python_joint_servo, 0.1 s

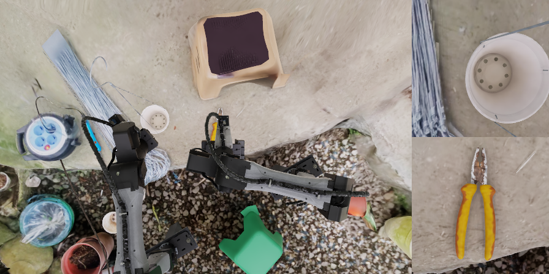R joints 47 93 80 -73 23 76, 255 -97 169, 34 -22 -91, -49 -87 3, 84. L joints -22 103 86 -48 0 -28, 405 115 156, 40 -16 -90, 7 -98 20, 33. Camera 274 -43 982, 3 -2 -100, -50 -86 0
right.servo_j([0.829, 1.631, 1.403, -1.273, 0.410, 1.321])
right.gripper.move(0.084)
left.servo_j([-0.376, 1.804, 1.506, -0.829, 0.000, -0.493])
left.gripper.move(0.033)

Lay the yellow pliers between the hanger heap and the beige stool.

right.servo_j([0.845, 1.657, 1.426, -1.285, 0.421, 1.384])
right.gripper.move(0.083)
left.servo_j([-0.393, 1.825, 1.530, -0.868, -0.071, -0.596])
left.gripper.move(0.044)
